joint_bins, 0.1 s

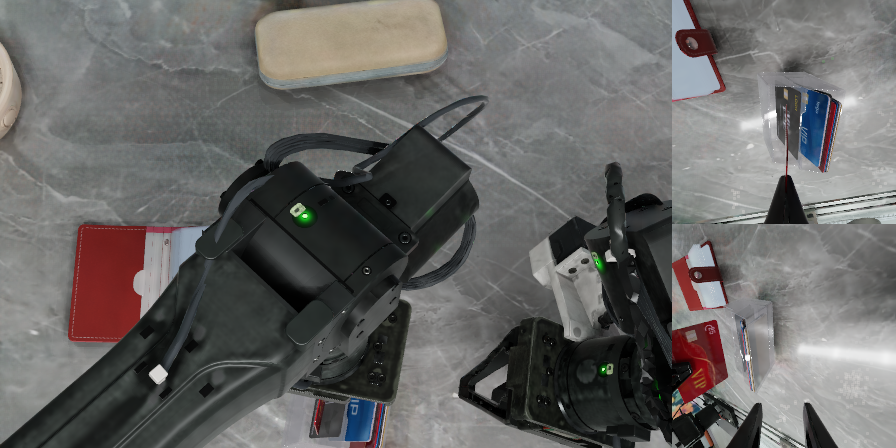R joints 23 82 53 -38 -28 41, 258 -117 104, 12 56 -82, -20 -80 -57, 31. L joints -47 123 114 -80 1 -32, 282 0 120, -2 -2 -100, -26 -97 2, 0. Camera 156 1 752, 34 -2 -94, -6 -100 0

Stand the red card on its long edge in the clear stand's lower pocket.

128 128 128 128 128 128 80 127 129 128 128 127 128 0
